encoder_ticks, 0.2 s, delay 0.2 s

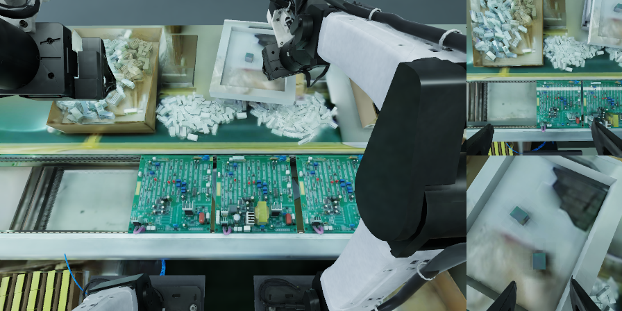R joints 4 110 85 -32 -9 -12, 486 -100 123, 54 20 -82, 33 -94 -1, 49. L joints 12 76 98 -84 6 11, 271 201 311, 48 -1 -88, 0 -100 1, 92. Camera 51 -4 556, 43 0 -90, 0 -100 0
2091,3296,3011,1689,1950,1906,49,2183,2917,3164,1088,2121,2172,92

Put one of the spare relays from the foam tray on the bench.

2095,3307,3029,1692,1938,1897,48,2183,2917,3164,1088,2121,2172,92
